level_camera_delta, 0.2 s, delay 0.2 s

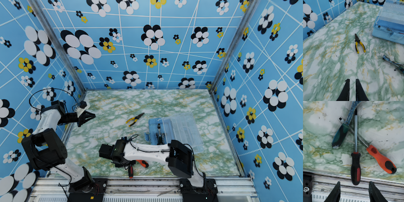R -139 799 219, -2 99 13, 99 0 16, 44. L -364 705 458, 75 51 42, 50 -2 -87, 11. Camera 901, -1 77 63, 100 1 0

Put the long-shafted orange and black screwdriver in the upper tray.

R501572502500500500501 L500500500500500500499
